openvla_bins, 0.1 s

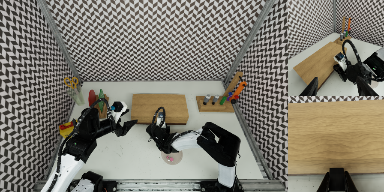R 93 161 925, 3 -39 92, 100 1 -3, 22. L -58 89 669, 79 -28 54, 58 64 -51, 64. Camera 879, -2 -63 -77

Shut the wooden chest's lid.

128 128 128 128 128 128 46 128 128 128 128 128 128 174
